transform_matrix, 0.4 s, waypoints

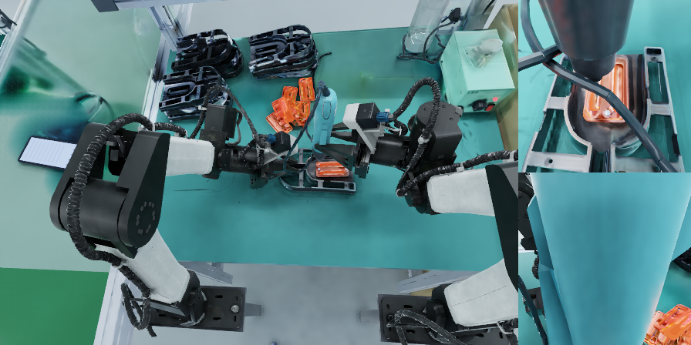R 299 -26 146, 26 96 -9, 97 -26 2, 32. L 292 36 35, 8 -87 -49, -100 -9 -1, 17. Camera 0 0 702, 38 15 -91, 5 -99 -14
right matrix: 0.001 0.965 0.261 0.299 0.091 -0.260 0.961 -0.026 0.996 0.022 -0.088 0.146; gripper: 0.032
left matrix: 0.039 -0.996 0.080 0.292 -0.488 -0.089 -0.868 0.036 0.872 -0.005 -0.489 0.035; gripper: 0.017

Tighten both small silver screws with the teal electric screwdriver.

right matrix: 0.010 0.968 0.251 0.298 0.091 -0.251 0.964 -0.058 0.996 0.013 -0.091 0.146; gripper: 0.000
left matrix: 0.058 -0.996 0.073 0.289 -0.499 -0.092 -0.862 0.037 0.865 0.014 -0.502 0.032; gripper: 0.000
